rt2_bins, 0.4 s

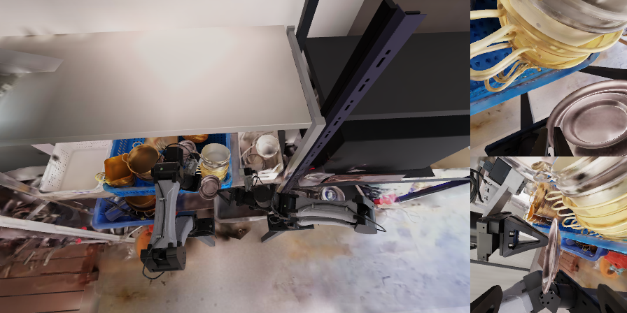R 104 63 216, 41 87 -26, 32 -40 -86, 92. L 143 176 195, 15 -33 -93, -31 -91 27, 7. Camera -148 40 1003, 46 -3 -89, -6 -100 0

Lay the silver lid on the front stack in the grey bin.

0 132 134 125 137 148 124 0 128 128 128 128 128 128 255
